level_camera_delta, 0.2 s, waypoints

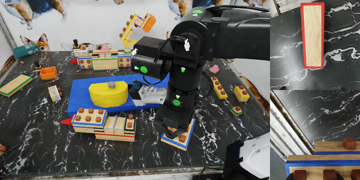R 96 353 256, 1 100 -3, 46 2 89, 45. L -476 434 295, -36 93 9, 28 2 96, 57. Camera 505, 0 67 74, 100 0 0

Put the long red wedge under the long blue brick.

R501500501501500500455 L489518502500500500501
